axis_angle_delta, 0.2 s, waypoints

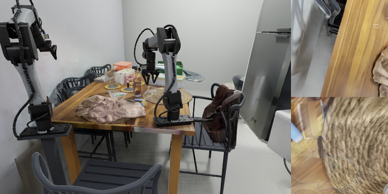R 325 -248 130, -2 2 -100, 55 -83 -2, 62. L 271 347 314, 46 -1 -89, 0 -100 2, 93. Camera -727 -57 451, 92 -14 -37, -15 -99 0

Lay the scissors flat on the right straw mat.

right position: -0.5 3.6 0.7; rotation: 0.06 -0.36 0.93 4.7; gripper: 6.0
left position: 0.0 0.0 0.0
